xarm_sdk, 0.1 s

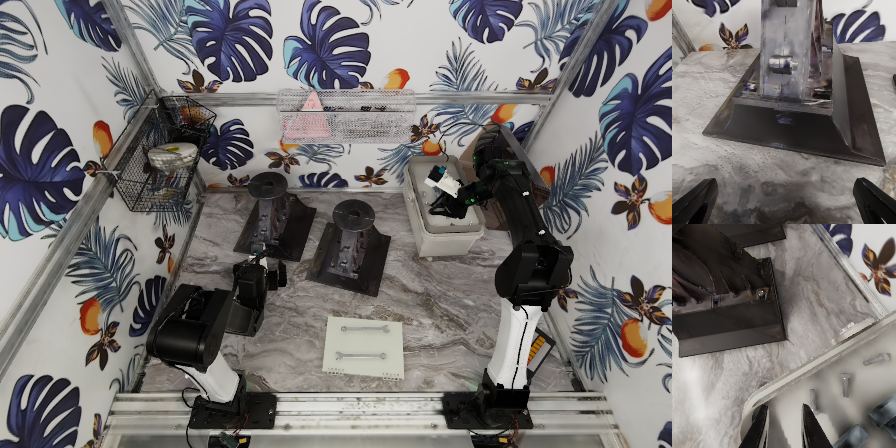R 483 -225 205, 27 58 -77, 90 -45 -2, 23. L 382 280 63, 92 6 -40, 4 -100 -6, 94. Camera -131 64 893, 63 0 -78, 0 -100 1
right.set_servo_cartesian([482.7, -224.9, 205.1, -178.8, -39.7, 62.7])
right.set_gripper_position(211)
left.set_servo_cartesian([381.8, 280.1, 62.7, -171.3, -66.4, -5.5])
left.set_gripper_position(845)

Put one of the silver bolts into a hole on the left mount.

right.set_servo_cartesian([490.9, -226.7, 198.6, -179.2, -39.7, 62.9])
right.set_gripper_position(216)
left.set_servo_cartesian([381.9, 280.1, 62.8, -171.3, -66.4, -5.5])
